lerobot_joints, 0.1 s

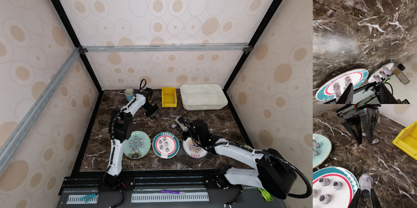R joints 38 73 31 13 -7 -11, 290 -64 139, 62 62 -48, 74 -67 10, 14. L joints -20 130 112 -68 36 -42, 393 49 97, -15 -57 -80, 38 -79 49, 37. Camera -107 76 877, 62 -1 -78, -2 -100 0
{"right_j1.pos": 37.6, "right_j2.pos": 73.0, "right_j3.pos": 30.7, "right_j4.pos": 13.4, "right_j5.pos": -7.4, "right_j6.pos": -11.1, "right_grip.pos": 15, "left_j1.pos": -20.2, "left_j2.pos": 130.4, "left_j3.pos": 112.1, "left_j4.pos": -67.5, "left_j5.pos": 35.8, "left_j6.pos": -41.9, "left_grip.pos": 40}

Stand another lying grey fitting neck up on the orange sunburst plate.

{"right_j1.pos": 36.2, "right_j2.pos": 62.2, "right_j3.pos": 29.9, "right_j4.pos": -11.2, "right_j5.pos": -3.4, "right_j6.pos": -2.8, "right_grip.pos": 9, "left_j1.pos": -17.6, "left_j2.pos": 128.4, "left_j3.pos": 111.4, "left_j4.pos": -60.1, "left_j5.pos": 25.4, "left_j6.pos": -8.3, "left_grip.pos": 41}
